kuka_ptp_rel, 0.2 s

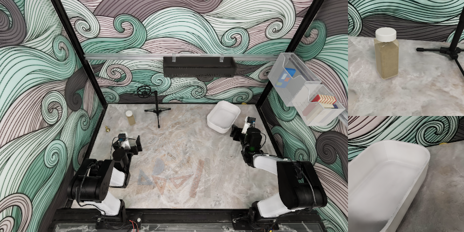R joints 1 89 33 36 8 10, 429 -315 140, 94 -10 -33, -15 -98 -12, 76. L joints -3 91 11 73 -5 -4, 366 302 122, 99 4 -13, 5 -100 7, 94. Camera -121 54 884, 65 1 -76, 1 -100 0

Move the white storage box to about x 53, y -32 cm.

R: PTP_REL {A1 0.05, A2 4.81, A3 11.28, A4 -13.41, A5 1.77, A6 4.96}
R: GRIP(65.9)
